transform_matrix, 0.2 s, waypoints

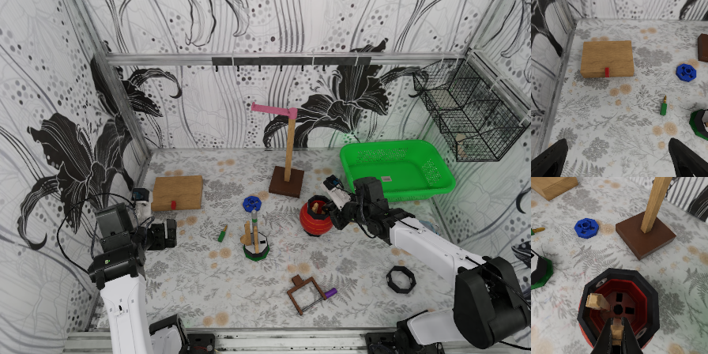R 352 -122 155, 57 51 -65, 67 -74 0, 10. L 245 357 240, 74 0 -67, 0 -100 0, 91. Camera -143 68 919, 63 0 -78, -1 -100 0
right matrix: 0.480 0.670 0.567 0.352 0.433 -0.742 0.511 -0.122 0.763 0.001 -0.647 0.155; gripper: 0.010
left matrix: 0.673 -0.003 0.740 0.245 -0.001 -1.000 -0.003 0.357 0.740 0.001 -0.673 0.240; gripper: 0.091

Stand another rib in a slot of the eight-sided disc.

right matrix: 0.332 0.862 0.383 0.345 0.558 -0.506 0.658 -0.117 0.761 -0.005 -0.649 0.155; gripper: 0.000
left matrix: 0.673 -0.001 0.739 0.245 -0.001 -1.000 -0.001 0.357 0.739 0.000 -0.673 0.240
